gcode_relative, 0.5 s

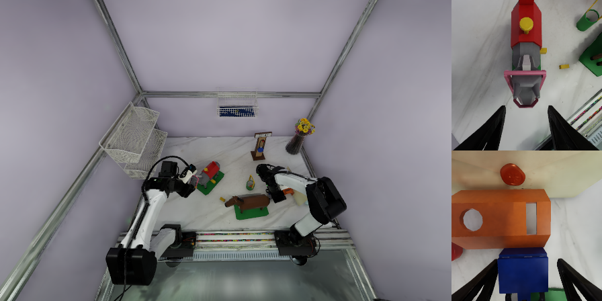R 234 -256 49, 7 -40 -91, -98 -22 2, 85. L 230 246 165, 39 -31 -86, -63 -78 0, 64. Camera -125 63 892, 63 -2 -77, -1 -100 1

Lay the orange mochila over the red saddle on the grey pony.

T1 G91 G1 X0.8 Y-0.1 Z0.1 A0.1 B-0.1 C0.0 S85.7
T2 G91 G1 X0.0 Y0.0 Z0.0 A0.0 B0.0 C0.0 S64.3
